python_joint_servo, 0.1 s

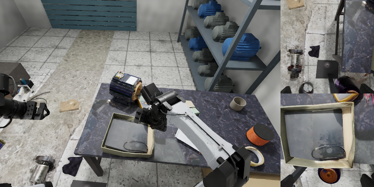R joints 33 91 89 -71 -4 44, 284 -103 204, 22 22 -95, -16 -95 -26, 94. L joints 19 77 92 -79 9 17, 278 368 282, 46 -1 -89, 0 -100 1, 94. Camera -71 -63 801, 67 -1 -74, 2 -100 2
right.servo_j([0.579, 1.586, 1.557, -1.234, -0.063, 0.768])
right.gripper.move(0.094)
left.servo_j([0.339, 1.338, 1.600, -1.385, 0.166, 0.298])
left.gripper.move(0.094)

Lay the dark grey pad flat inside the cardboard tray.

right.servo_j([0.580, 1.582, 1.558, -1.231, -0.066, 0.767])
